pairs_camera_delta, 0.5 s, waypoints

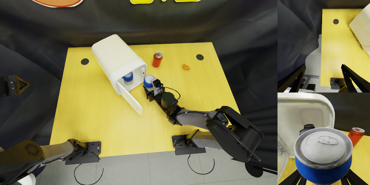R 63 -46 669, -49 -71 51, 87 -46 19, 66. L -492 -30 431, -8 -14 99, 100 -6 7, 92. Camera 717, 3 -35 -94

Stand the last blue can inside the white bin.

R: position x=-66 y=+23 z=+4 rotation rx=-0.1 ry=-3.1 rz=-8.1 grip=-17 | L: position x=+0 y=+0 z=+0 rotation rx=+0.0 ry=+0.0 rz=+0.0
